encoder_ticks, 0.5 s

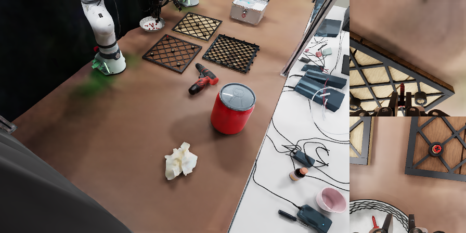R joints 61 3 27 -143 -13 147 89, 27 -51 116, 10 2 -99, 17 -99 -1, 21. L joints -77 -5 -17 -153 25 125 28, 65 203 102, 38 32 -87, -64 77 0, 11. Camera 852 -1149 859, -30 48 -83, 85 52 0
2741,2082,2350,418,1906,3718,3060,21,1171,1997,1855,310,2338,3472,2369,11

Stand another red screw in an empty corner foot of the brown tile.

2894,2208,2373,508,1444,3634,3462,22,1190,2057,1831,267,2489,3353,2238,0
